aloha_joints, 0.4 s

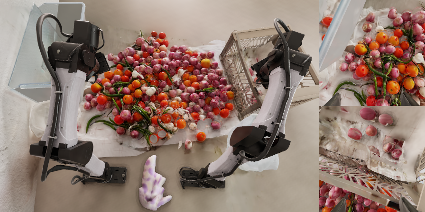R joints -22 116 128 -77 12 37, 422 -436 250, 32 -35 -88, -86 -49 -11, 61. L joints -5 103 122 -85 -17 -28, 390 250 299, 42 27 -86, 48 -88 -5, 67. Camera 53 -13 837, 34 0 -94, 4 -100 1
[-0.080, 1.802, 2.130, -1.480, -0.301, -0.497, 0.73, -0.376, 2.026, 2.238, -1.340, 0.217, 0.653, 0.67]

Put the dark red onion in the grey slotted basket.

[-0.206, 1.741, 2.027, -1.498, -0.316, -0.371, 0.73, -0.316, 1.925, 2.114, -1.401, 0.265, 0.718, 0.67]
